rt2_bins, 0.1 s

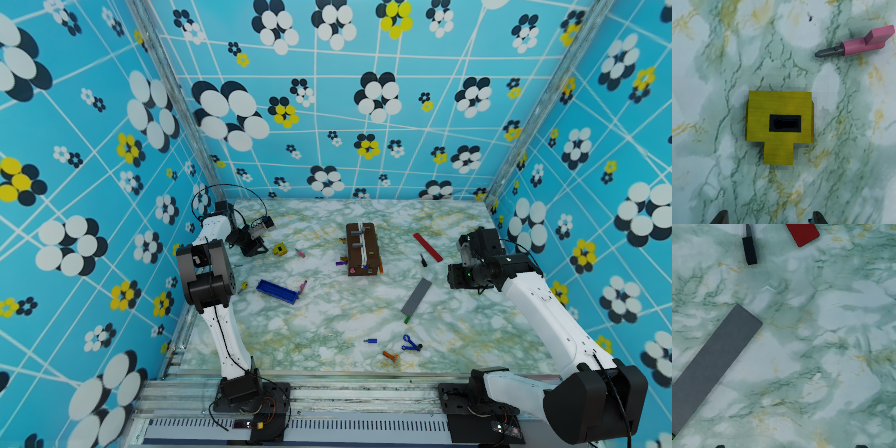R 281 -284 160, 41 0 -91, 1 -100 1, 57. L 462 348 67, 29 -44 -85, -85 -52 -2, 39. Camera -118 69 883, 64 1 -77, 1 -100 -1

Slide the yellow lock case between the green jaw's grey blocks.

0 128 128 128 128 128 128 97 128 128 126 128 128 127 144
